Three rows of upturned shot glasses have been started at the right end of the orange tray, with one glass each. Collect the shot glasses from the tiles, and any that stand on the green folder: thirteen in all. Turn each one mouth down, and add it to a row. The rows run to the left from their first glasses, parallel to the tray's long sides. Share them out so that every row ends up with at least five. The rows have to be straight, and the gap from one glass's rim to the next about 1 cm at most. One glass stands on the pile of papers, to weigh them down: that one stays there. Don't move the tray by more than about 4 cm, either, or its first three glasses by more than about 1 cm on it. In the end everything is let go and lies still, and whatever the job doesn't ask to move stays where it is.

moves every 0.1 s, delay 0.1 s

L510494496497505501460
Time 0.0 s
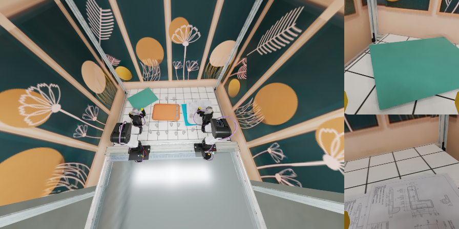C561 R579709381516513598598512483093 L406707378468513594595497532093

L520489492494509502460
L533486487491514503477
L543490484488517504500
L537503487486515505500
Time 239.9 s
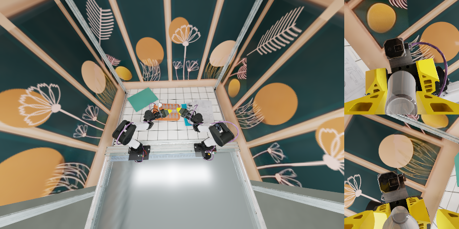C561 R508675360417477550501591542051 L494676357595486528507421439025

R512452510513505507500 L481517512510511526490
R509463505510503505500 L483523512509512527490
R507476502506502504500 L482526511508512528490
R505484498504501502500 L483527510508512527490
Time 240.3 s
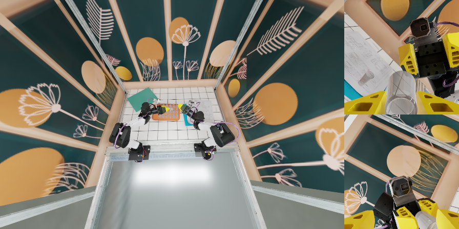C561 R510667363420470552499587549051 L489677363597503523519431430025

R505485497504501502500 L482528510507512527490
R505485497504501502500 L482534510505512527490
R504486498504501502500 L482540511503511528490
R504488498503501502500 L481542509502511527490
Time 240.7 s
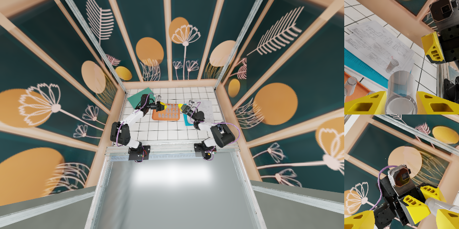C561 R511665363420469551499586550051 L484679370595527518529451418025

R502492500 L481540510503510527490
R502495500 L480538511504509527490
R501498501 L479536512505509528490
L480535511505509528490
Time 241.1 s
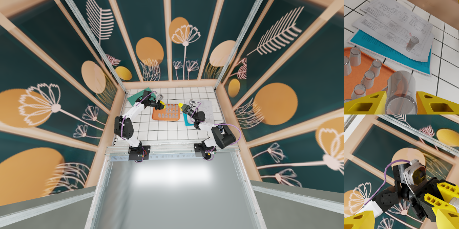C561 R511663363421467551498585552051 L481686376587548513532467411025

L480535511505509527490
L481536510504508527490
L482537510504508527490
L483537511504508528490
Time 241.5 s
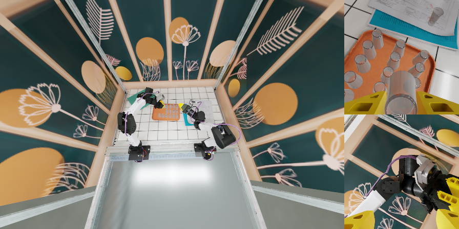C561 R511663363421467551498585552051 L477692382574566515532485407025

L486536509504509527490
L489530503501507520490
L489528500500506518490
L490526500500505517490
